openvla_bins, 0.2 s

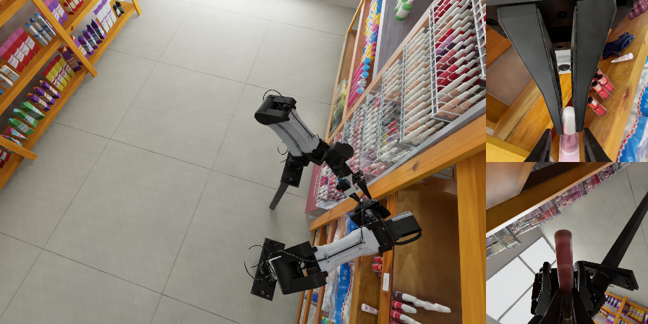R 420 139 821, 22 -38 90, -66 63 42, 11. L 437 132 848, 53 80 -29, -63 59 50, 33. Camera 1019, 0 -39 -92

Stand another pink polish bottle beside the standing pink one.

128 128 128 128 129 127 0 128 128 128 128 129 128 0
